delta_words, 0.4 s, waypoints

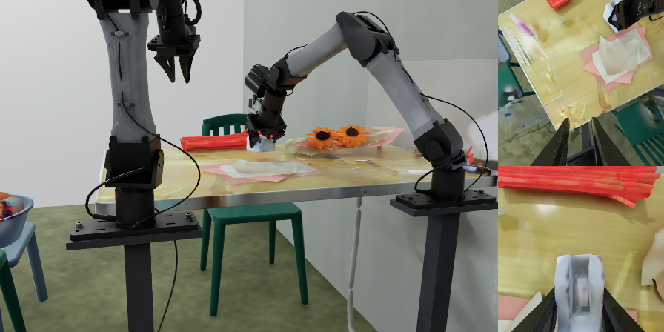R 35 212 1276, -20 84 51, 92 -2 40, 52. L -156 18 1006, 7 92 38, 98 0 -19, 32. Camera 262, 0 22 98, 100 -1 0

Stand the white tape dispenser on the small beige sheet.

R right 6 up 39 near 52 tipaway 4 cw 3 tipleft 2 close 40 L right 0 tipaway 0 open 1
